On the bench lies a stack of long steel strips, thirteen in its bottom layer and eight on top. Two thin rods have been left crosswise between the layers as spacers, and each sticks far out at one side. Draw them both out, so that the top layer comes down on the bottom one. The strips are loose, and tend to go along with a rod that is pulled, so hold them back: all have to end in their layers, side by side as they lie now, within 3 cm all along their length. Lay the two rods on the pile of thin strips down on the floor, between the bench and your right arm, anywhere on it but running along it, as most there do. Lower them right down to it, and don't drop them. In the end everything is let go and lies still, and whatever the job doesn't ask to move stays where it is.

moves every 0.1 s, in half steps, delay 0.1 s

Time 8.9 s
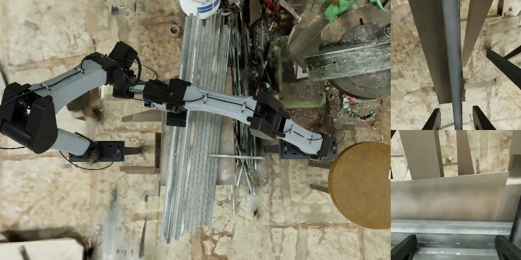C584 R480711287491600500509501600092 L433713307500600499493499400038

R507510498
R509510498
R506508500
R506506500
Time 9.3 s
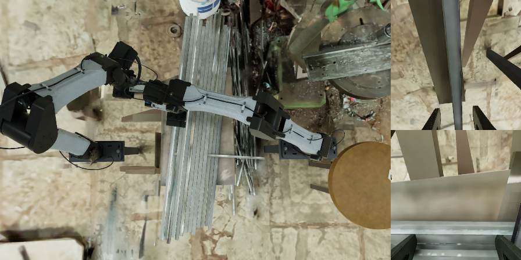C584 R480711287492600500511501599092 L433713307500600499493499400038

R504506501
R504504501
R504504501
R504504501
R502504501
R504504501
R502504501
R502504501
R502504501
R502504501
R502504501
R508504500 L500500500500500500478
R513504498497500495500 L500500500500500500478
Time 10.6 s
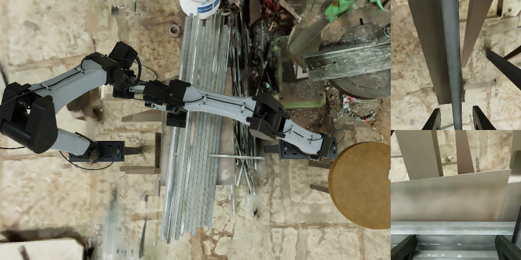C584 R480712287492600501512500599092 L433713307500600499493499400032

R514504496498500493500 L500500500500500500474
R509504496 L500500500500500500484
R509504496 L500500500500500500493
R509504498 L500500500500500500493
